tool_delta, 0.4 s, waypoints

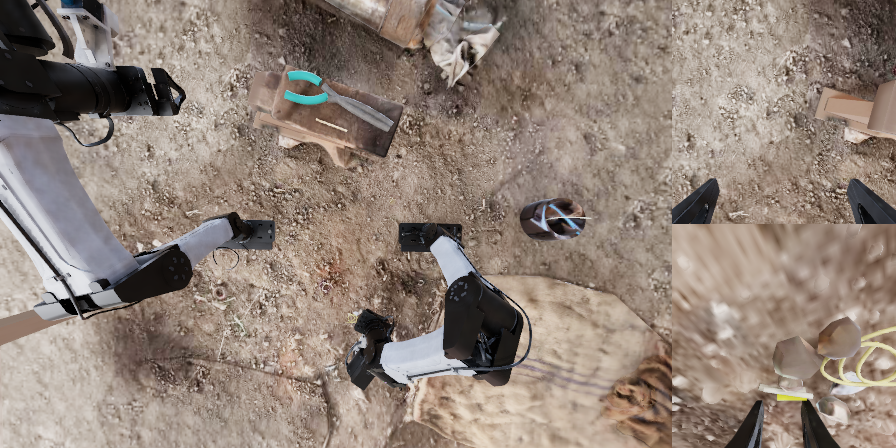R 117 713 -322, 5 100 1, -89 4 46, 29. L -338 414 231, 0 89 45, 100 0 0, 94. Camera 718, 0 100 -3, 100 0 0

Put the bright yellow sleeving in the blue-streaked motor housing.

R510505499499501501501 L500500500500500500501
